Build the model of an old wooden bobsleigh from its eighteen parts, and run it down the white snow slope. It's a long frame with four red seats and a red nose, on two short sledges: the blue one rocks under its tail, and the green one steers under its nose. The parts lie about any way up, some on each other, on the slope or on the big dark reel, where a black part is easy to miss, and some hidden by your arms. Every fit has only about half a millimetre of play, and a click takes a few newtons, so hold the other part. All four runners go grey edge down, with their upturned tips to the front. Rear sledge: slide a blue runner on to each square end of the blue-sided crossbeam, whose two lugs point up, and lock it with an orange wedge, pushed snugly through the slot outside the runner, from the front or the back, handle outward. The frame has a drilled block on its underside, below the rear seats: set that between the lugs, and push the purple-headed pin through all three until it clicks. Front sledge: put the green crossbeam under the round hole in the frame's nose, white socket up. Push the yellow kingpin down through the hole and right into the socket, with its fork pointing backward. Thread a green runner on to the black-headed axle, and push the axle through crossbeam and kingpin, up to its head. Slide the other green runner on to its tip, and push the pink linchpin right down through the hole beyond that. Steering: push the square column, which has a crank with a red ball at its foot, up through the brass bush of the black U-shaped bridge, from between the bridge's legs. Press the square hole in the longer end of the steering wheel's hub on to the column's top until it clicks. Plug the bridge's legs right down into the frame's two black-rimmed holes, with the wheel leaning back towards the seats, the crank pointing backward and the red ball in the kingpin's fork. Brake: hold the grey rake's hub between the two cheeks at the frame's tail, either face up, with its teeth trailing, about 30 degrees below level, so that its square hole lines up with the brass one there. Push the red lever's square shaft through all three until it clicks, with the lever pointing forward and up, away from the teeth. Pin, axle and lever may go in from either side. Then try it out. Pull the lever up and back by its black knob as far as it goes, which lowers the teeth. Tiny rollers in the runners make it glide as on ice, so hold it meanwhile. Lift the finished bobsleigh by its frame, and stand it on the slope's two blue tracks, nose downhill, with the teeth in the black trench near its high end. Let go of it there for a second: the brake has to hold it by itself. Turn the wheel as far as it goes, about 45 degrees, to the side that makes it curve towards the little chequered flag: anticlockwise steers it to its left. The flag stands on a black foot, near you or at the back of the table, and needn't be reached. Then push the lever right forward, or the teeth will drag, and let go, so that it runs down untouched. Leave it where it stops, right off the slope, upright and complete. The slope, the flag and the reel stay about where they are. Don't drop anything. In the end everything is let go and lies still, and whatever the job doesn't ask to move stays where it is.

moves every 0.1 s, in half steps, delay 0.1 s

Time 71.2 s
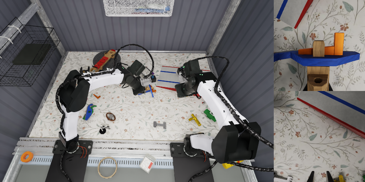C556 R556672362493592537598499521017 L509690378547587516521507403022

R492496508504498504500 L456574464479494525490
R496500502 L456574464479494525490
L460566466479494523490
L467548471483496519490
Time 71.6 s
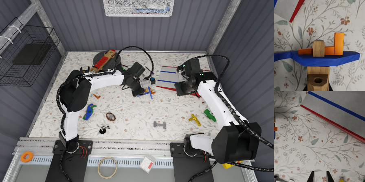C556 R555670365491591541597500523017 L507694377544588515521505402022

L477522481489496513490
R502502498 L487506489494498506490
L494502494
L498498496
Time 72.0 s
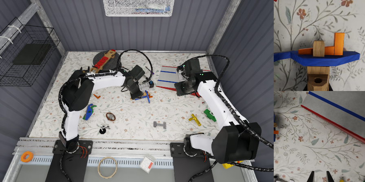C556 R555670365490591541597500523017 L504700374537592509523501403022

hold
hold
hold
hold
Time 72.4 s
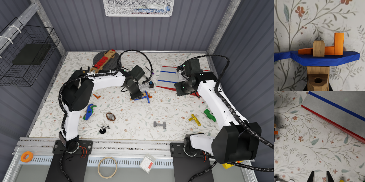C556 R555670365490591541597500523017 L503700374536593509523500403022

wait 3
L502504500
L502508502
L502512502
L506512506
L508514508
L508512508
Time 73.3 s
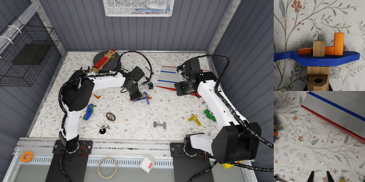C556 R555670365490591541597500523017 L502702373535593508523500403022

L508512508
L508510506
L508508506
L506510506
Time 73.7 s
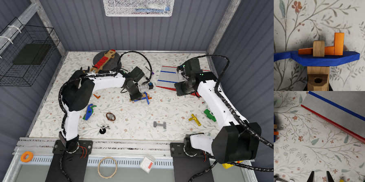C556 R555670365490591541597500523017 L502702373536593508523500403022

L506510506
L504508506
L502506504
hold
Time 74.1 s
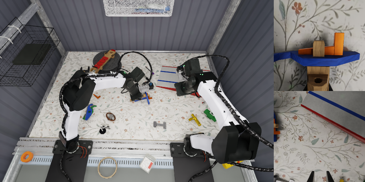C556 R555670365490591541597500523017 L503703374537593509523500403022

hold
hold
hold
L500502500500500500523
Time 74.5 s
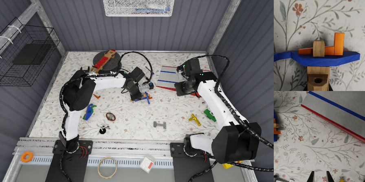C556 R555670365490591541597500523017 L503703374537593509523501403022

L500502500498498500523
L500502500498498500519
hold
hold
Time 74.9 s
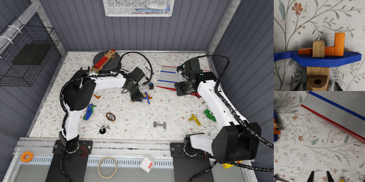C556 R555670365490591541597500523017 L503703374537593509523500403043

hold
hold
hold
hold
hold
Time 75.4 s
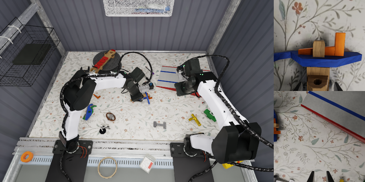C556 R555670365490591541597500523017 L503703374537593509523500403043

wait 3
R500502500500500500526 L492484500500500500510
R500502500500500500526 L486472501500500500509
R498488500500498500514 L480444499500498500505
R496474502 L476416499
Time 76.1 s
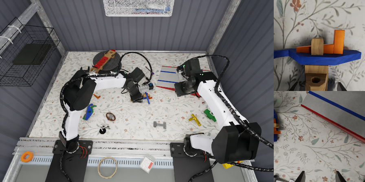C556 R555670365490591541597500523042 L503704373536593508523499403052

R482466509498484496500 L454406510498486500500
R469460519496472494500 L435410519496476502500
R455476522494460490500 L415438516490466508500
R451492518491454488500 L402464508485462513500
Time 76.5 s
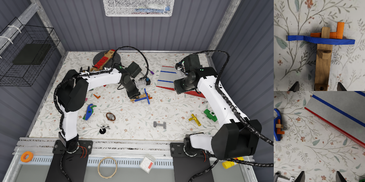C556 R554666366490591540596499528043 L498695374534594508528498404052

R464500508492464490500 L428476501488472511500
R462502510494462492500 L424480497489470513500
R459500514494458490500 L414482494487466515500
R447504518494452490500 L397482491485460517500
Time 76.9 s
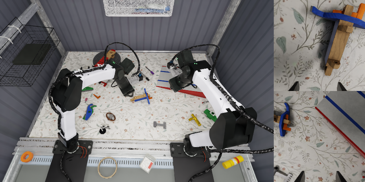C556 R548666369488593534589495545043 L487692376529596505543492410052

R441508521494448490500 L387486489485456517500
R441512515494448490500 L387488481483456519500
R441512515494448490500 L391490475483456519500
R440516511494446490500 L393490471483456521500
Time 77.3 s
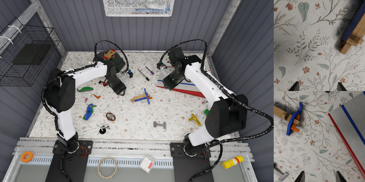C556 R539668373485595526573492568043 L472690376522598502564488424052

R440518511492446492500 L392492467483456521500
R438522507492446492500 L396492463481456521500
R438522505492446492500 L396492459481456521500
R436524501492446492500 L400492454479456521500
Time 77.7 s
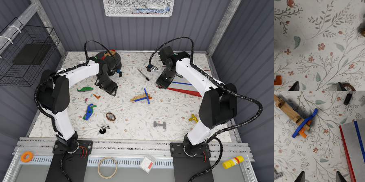C556 R530671375484597519552492585043 L458690374515599498580487441052

R436526499492446492500 L402490448479456521500
R436530497492446492500 L405488444479456521500
R438532493490446494500 L407488440479458521500
R438534491490446494500 L409488436479458521500
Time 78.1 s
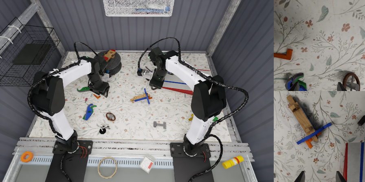C556 R521676377484598512528492596043 L446689369510599491592488462052

R439534489490446494500 L413488432477458521500
R437536485490446494500 L417488428475458521500
R437538481490446494500 L421486426475458521500
R443542481490450494500 L427492425477462521500
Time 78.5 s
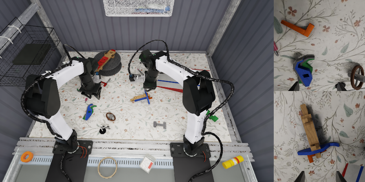C556 R511682377485599506501494600043 L435687363507599485598491484052

R451544478490456496500 L437498429477468519500
R469532481490468496500 L453500442481478517500
R479532487492480498500 L468512453487488513500
R486530493494490500500 L478520461490494510500
